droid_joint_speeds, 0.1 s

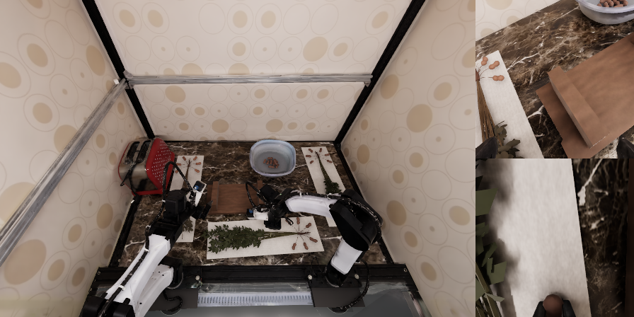R joints 45 101 55 -38 -5 -39, 214 -78 17, 2 16 -99, 99 -12 0, 12. L joints -14 46 22 -7 10 19, 279 218 150, 78 -34 -53, -49 -85 -18, 95. Camera -127 67 896, 64 -1 -77, -1 -100 0

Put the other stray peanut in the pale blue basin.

[0.02, -0.48, 0.34, -0.64, 0.03, 0.74, 0.89, -0.77, 0.33, 0.12, -0.20, 0.26, 0.28, 0.00]
